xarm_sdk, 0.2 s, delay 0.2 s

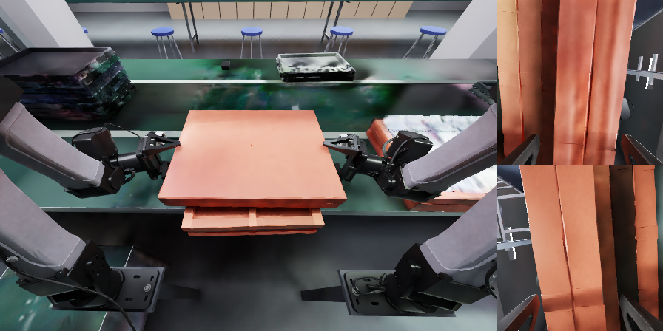R 306 -202 98, 30 95 -1, -9 2 -100, 79. L 303 204 100, 28 -96 -4, 7 -2 100, 79. Camera -15 2 463, 61 1 -79, 1 -100 -1
right.set_servo_cartesian([305.9, -201.6, 97.8, -90.5, 5.3, -17.5])
right.set_gripper_position(734)
left.set_servo_cartesian([303.1, 203.8, 99.7, 92.5, 3.6, 16.2])
left.set_gripper_position(734)

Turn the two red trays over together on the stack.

right.set_servo_cartesian([318.7, -195.6, 104.6, -89.9, 1.5, -14.7])
right.set_gripper_position(739)
left.set_servo_cartesian([315.7, 199.2, 102.5, 91.9, 1.6, 13.4])
left.set_gripper_position(742)
